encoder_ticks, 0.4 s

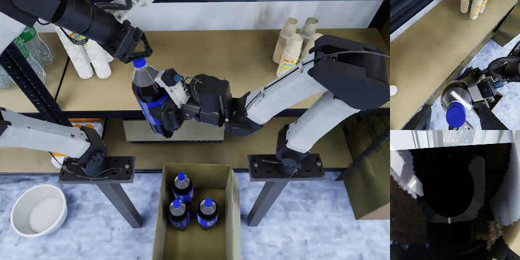R joints 75 78 20 46 10 0, 128 90 760, 43 88 -19, 90 -43 3, 77. L joints -56 58 90 -82 -5 -6, 132 104 940, 43 -47 -77, -74 -67 0, 59. Camera -336 -18 1331, 54 1 -84, -1 -100 -1
2897,2932,2278,2575,2166,2054,77,1412,2711,3070,1114,1990,1977,59

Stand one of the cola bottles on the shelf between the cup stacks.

2793,2879,2273,2568,2079,2048,36,1249,2647,2926,1162,1910,1877,60
